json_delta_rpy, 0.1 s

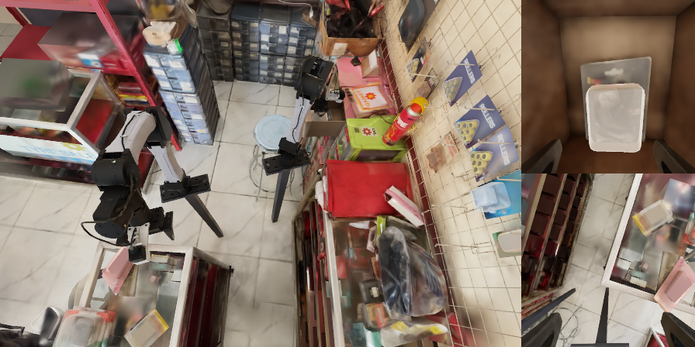R 271 -276 594, 46 -1 -89, -2 -100 0, 92. L -247 494 277, 3 24 -97, 96 -28 -4, 84. Camera 466 -26 1313, -39 11 -91, 28 96 0

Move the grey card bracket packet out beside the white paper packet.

{"left": {"position": {"x": -0.2, "y": -0.6, "z": -0.5}, "rotation": {"roll": -0.1, "pitch": -0.1, "yaw": 0.0}, "grip": 0.93}}
